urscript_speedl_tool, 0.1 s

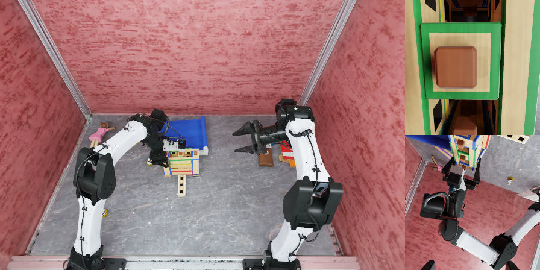R 122 604 465, -86 50 11, 6 32 -95, 56. L -154 808 536, 27 96 3, 4 2 -100, 74. Camera 893, 0 77 64, 100 0 0

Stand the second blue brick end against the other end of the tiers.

speedl(in_tool([0.000, 0.000, 0.000, 0.00, 0.00, 0.00]), a=5) # right
rq_move(103) # right
speedl(in_tool([-0.001, -0.001, 0.011, 0.00, 0.09, 0.00]), a=5) # left
rq_move(1) # left
